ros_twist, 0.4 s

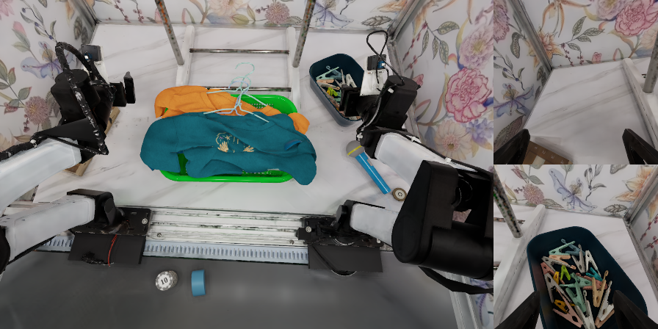R 365 -336 144, 91 3 -41, 6 -99 8, 71. L 346 325 181, 94 20 -27, 14 -96 -22, 95. Camera -104 -58 700, 38 2 -92, 5 -100 0

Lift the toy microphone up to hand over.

right_twist: {linear: {x: -0.066, y: -0.031, z: -0.002}, angular: {x: -0.13, y: 0.52, z: 0.27}}
right_gripper: {position: 0.070}
left_twist: {linear: {x: -0.034, y: -0.123, z: 0.105}, angular: {x: 0.22, y: 0.48, z: -0.51}}
left_gripper: {position: 0.070}
